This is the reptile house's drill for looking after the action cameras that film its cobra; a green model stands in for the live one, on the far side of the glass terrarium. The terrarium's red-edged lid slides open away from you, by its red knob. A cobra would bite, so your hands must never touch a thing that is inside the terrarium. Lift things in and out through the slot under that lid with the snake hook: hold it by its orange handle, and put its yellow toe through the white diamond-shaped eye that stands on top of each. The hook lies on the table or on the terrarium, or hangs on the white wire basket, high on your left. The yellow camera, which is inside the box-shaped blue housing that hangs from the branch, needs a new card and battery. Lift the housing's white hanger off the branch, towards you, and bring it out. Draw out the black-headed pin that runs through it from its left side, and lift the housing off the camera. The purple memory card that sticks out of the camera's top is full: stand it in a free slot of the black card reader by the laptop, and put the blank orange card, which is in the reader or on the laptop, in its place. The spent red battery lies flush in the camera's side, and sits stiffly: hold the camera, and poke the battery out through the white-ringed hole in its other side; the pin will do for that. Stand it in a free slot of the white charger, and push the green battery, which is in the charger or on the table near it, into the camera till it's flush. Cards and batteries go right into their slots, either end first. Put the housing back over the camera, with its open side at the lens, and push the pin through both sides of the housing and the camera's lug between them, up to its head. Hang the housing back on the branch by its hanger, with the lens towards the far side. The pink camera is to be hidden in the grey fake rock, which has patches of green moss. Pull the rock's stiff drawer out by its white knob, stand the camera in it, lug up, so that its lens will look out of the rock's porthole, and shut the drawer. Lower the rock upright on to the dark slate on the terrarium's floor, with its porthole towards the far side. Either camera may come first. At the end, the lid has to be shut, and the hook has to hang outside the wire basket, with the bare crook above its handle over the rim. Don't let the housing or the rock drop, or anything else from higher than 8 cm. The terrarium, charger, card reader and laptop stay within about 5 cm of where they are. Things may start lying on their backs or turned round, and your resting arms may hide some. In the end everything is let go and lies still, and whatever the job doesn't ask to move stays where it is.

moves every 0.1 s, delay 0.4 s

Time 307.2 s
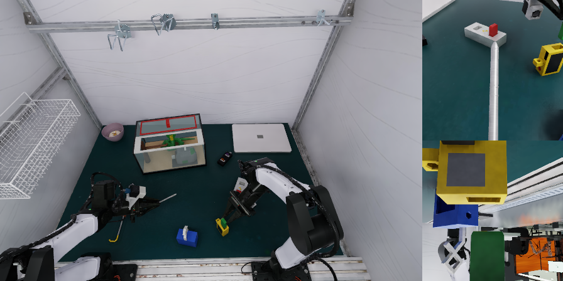C548 R508683322433562458554501416021 L446682338593525526527498404016

R500512504
R500509505503500500490
R500506505503500500490
R500505504
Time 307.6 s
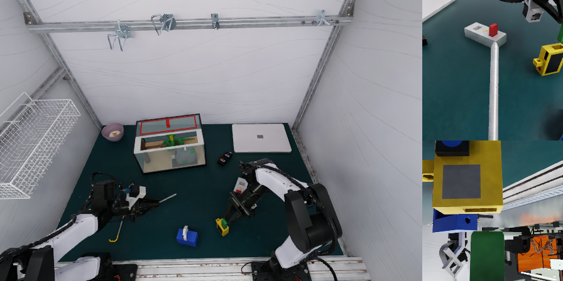C548 R509685322433561457553499415021 L446682338593525526527498404016

R500504504
R500504503
R500504503
R500504503
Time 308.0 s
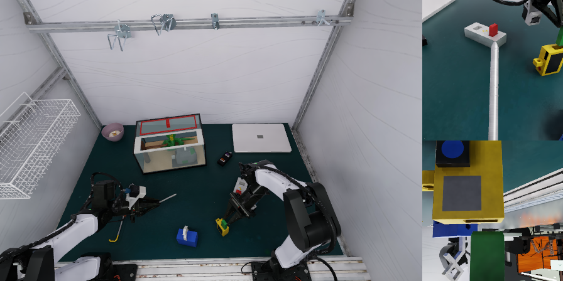C548 R509687322433561458553499415021 L446682338593525526527498404016

R500503503
R500503503
R500503503
R500503502
R500503502
R501503502
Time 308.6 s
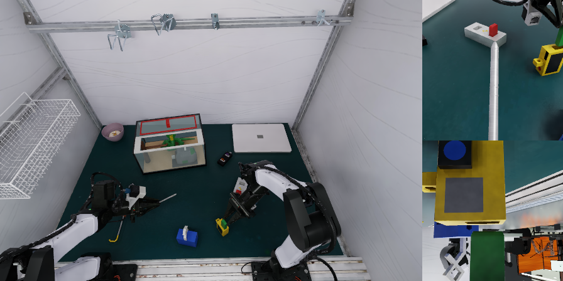C548 R509687322433561458553500415021 L446682338593525526527498404016

R501502502
R501502502
R500502502
R500502502
R501502502
R501502502
R500502502
R500502502
R500502502
R500502502
R500502502
R500502502
R501502501
R501502501
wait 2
